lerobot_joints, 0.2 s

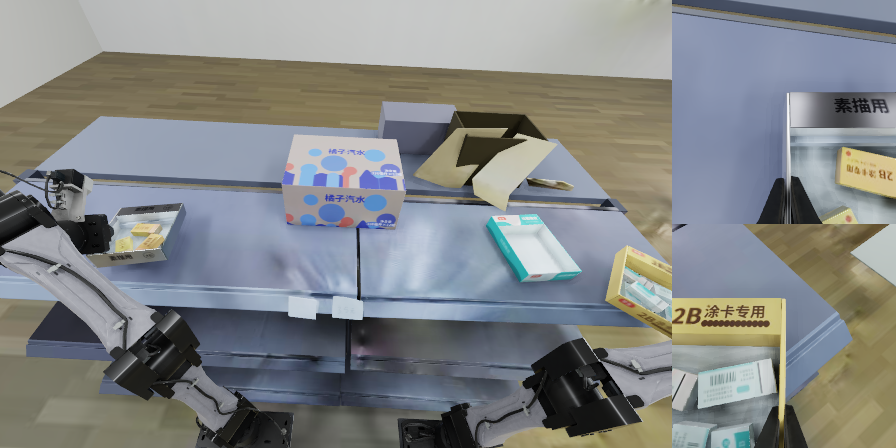R joints -80 100 130 -83 -30 -30, 150 -594 387, 58 -42 -70, -63 -77 -7, 4. L joints 61 101 133 -88 36 39, 263 504 394, 73 11 -68, 17 -99 3, 5. Camera -108 47 844, 69 0 -73, 4 -100 3
{"right_j1.pos": -80.1, "right_j2.pos": 100.2, "right_j3.pos": 129.8, "right_j4.pos": -83.0, "right_j5.pos": -29.8, "right_j6.pos": -29.7, "right_grip.pos": 4, "left_j1.pos": 61.0, "left_j2.pos": 101.3, "left_j3.pos": 133.4, "left_j4.pos": -88.1, "left_j5.pos": 36.3, "left_j6.pos": 39.4, "left_grip.pos": 6}

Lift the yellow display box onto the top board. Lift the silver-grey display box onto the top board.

{"right_j1.pos": -75.4, "right_j2.pos": 104.7, "right_j3.pos": 132.5, "right_j4.pos": -75.5, "right_j5.pos": -40.5, "right_j6.pos": -36.0, "right_grip.pos": 1, "left_j1.pos": 59.6, "left_j2.pos": 101.1, "left_j3.pos": 134.9, "left_j4.pos": -85.2, "left_j5.pos": 41.6, "left_j6.pos": 39.7, "left_grip.pos": 2}
